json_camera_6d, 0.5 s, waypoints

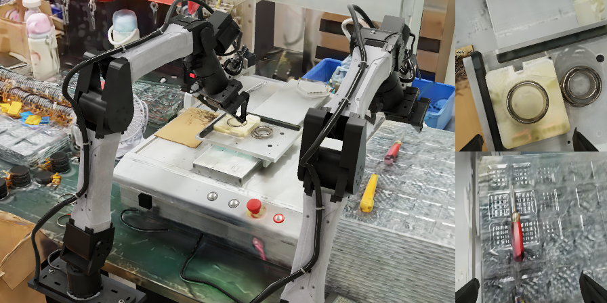R 337 -57 1385, 36 51 78, 84 19 -52, 91. L 1 -87 1533, 32 61 73, 71 36 -61, 77. Camera 955, 0 -85 -52
{"right": {"position": [0.337, -0.057, 1.385], "rotation": [0.409, -0.837, 0.363, 0.837, 0.185, -0.515], "gripper": 0.091}, "left": {"position": [0.001, -0.087, 1.533], "rotation": [0.633, -0.708, 0.313, 0.707, 0.363, -0.607], "gripper": 0.077}}

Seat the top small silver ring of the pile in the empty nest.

{"right": {"position": [0.337, -0.057, 1.385], "rotation": [0.409, -0.838, 0.362, 0.837, 0.185, -0.516], "gripper": 0.091}, "left": {"position": [-0.002, -0.134, 1.501], "rotation": [0.609, -0.753, 0.249, 0.706, 0.371, -0.603], "gripper": 0.092}}
